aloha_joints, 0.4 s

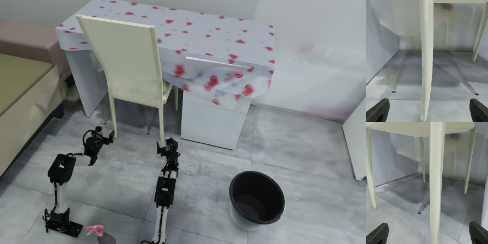R joints 8 132 86 51 -29 3, 612 -111 205, 79 60 8, 61 -80 -1, 93. L joints 0 117 65 52 -2 0, 581 286 202, 100 3 1, 3 -100 0, 93. Camera -325 -431 1453, 67 15 -73, 27 -96 5
[0.002, 2.046, 1.141, 0.913, -0.030, -0.004, 0.99, 0.142, 2.301, 1.502, 0.893, -0.508, 0.055, 0.99]

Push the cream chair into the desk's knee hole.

done
